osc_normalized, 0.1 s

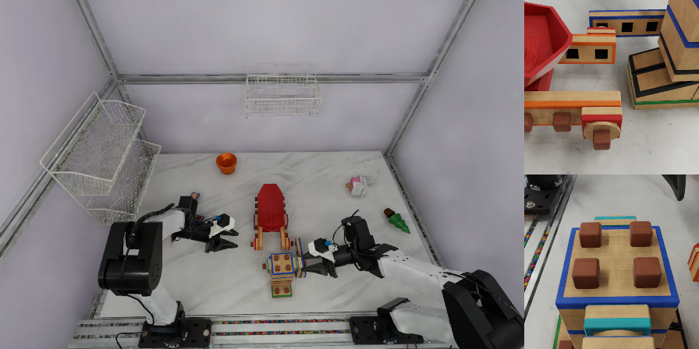R 164 -74 113, -5 93 -37, 100 5 -1, 31. L 255 143 92, -2 -90 -43, -100 1 3, 37. Camera -127 62 878, 65 -1 -76, -2 -100 0

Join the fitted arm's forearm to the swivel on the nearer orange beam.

[0.000, 0.000, 0.000, 0.000, 0.000, 0.000, 1.00, 0.004, -0.005, -0.015, -0.004, -0.001, -0.004, 0.21]
